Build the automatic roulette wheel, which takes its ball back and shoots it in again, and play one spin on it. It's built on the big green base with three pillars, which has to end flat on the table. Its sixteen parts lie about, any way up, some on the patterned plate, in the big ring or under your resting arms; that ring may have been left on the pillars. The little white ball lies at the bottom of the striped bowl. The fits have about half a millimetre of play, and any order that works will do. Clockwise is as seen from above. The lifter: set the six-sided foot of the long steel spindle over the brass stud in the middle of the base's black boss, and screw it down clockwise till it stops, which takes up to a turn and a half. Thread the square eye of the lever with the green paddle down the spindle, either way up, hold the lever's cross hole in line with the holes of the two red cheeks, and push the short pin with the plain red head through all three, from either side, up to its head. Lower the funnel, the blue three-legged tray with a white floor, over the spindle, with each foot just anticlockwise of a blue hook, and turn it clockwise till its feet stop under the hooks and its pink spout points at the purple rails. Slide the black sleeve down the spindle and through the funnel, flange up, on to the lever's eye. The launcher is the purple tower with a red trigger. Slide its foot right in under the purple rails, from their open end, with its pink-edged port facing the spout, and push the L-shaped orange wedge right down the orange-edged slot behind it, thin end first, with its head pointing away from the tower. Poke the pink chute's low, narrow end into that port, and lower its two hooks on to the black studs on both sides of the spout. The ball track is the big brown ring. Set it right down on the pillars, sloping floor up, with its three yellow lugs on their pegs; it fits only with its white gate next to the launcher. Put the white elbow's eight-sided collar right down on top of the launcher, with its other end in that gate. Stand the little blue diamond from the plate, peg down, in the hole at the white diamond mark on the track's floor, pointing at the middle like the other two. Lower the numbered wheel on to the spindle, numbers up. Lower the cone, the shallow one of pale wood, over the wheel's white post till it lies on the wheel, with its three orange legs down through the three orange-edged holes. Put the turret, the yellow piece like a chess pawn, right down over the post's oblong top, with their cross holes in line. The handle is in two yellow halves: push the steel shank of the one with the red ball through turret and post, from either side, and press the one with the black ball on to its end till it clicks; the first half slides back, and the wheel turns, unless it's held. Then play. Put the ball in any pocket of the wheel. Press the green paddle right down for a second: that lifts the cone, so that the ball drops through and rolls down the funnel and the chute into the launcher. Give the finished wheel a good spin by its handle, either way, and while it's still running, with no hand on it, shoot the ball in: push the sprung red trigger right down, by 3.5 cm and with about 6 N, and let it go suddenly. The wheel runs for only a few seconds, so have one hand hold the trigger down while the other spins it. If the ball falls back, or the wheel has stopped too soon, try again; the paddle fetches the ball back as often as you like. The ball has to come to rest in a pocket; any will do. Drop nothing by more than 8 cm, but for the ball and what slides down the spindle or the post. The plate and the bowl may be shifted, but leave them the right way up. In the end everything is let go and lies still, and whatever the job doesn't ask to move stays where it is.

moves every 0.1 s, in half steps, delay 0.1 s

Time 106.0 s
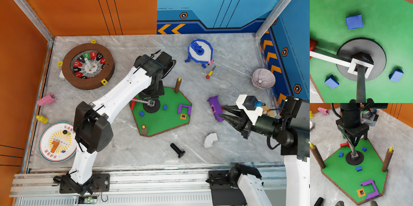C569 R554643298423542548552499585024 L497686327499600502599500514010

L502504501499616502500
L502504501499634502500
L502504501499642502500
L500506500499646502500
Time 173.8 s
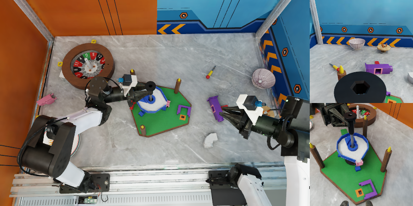C569 R555642298423542549553499585015 L499660326598501517517500402020

hold
hold
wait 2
L500512500
L502526501
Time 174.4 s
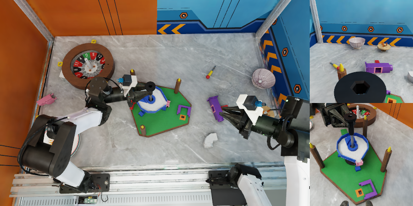C569 R555642298423542549553499585015 L498661326598501518518500402020

L502536501
L502538501
L500528500
L500516500
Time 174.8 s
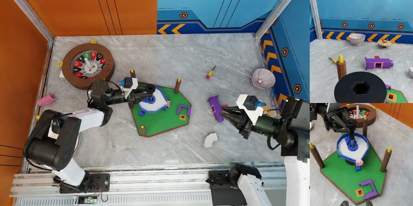C569 R555642298423542549553499585015 L498667327598502518518498402020

L500512500
L502510501
L502512501
L502514501
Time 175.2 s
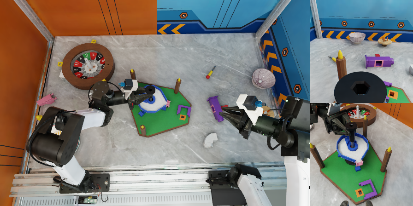C569 R555642298423542549553499585015 L498669327598502518518499402020

L502514501
L500510500
L500504500
hold
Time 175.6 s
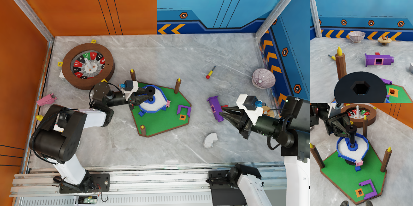C569 R555642298423542549553499585015 L498671326598501518518499402020

hold
hold
L502502501502500501514
L502502501500500500512
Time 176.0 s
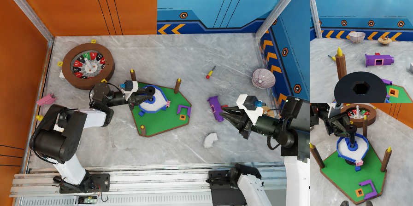C569 R555642298423542549553499585015 L498671326598501518518500402022

L500502500500500500507
hold
hold
hold
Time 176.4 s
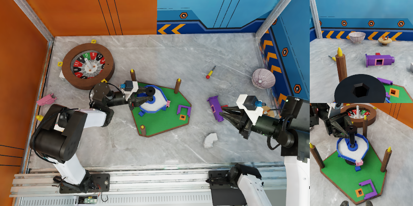C569 R555642298423542549553499585015 L498671326598501518518501402032

L500502500500500500522
L500502500500500500522
L500502500500500500511
hold
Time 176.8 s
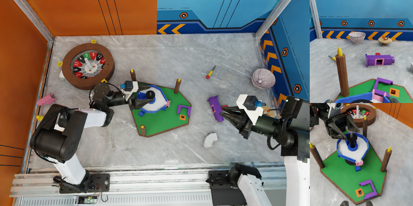C569 R555642298423542549553499585015 L498671327598501518518501402054

hold
hold
hold
hold
